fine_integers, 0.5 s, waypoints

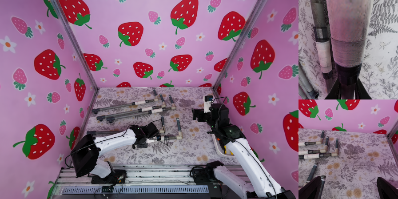R 308 -256 265, 87 8 -49, 8 -100 -1, 92. L 202 105 73, 33 4 -94, -94 -5 -34, 21. Camera -133 45 894, 64 1 -77, -1 -100 -2
30833,-25570,26468,-26640,-1034,-15672,9172,20249,10478,7299,-20754,19698,-3200,2139

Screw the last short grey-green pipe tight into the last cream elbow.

30823,-25749,26561,-26687,-942,-15715,9310,20035,12089,7309,-20125,19824,-2099,0
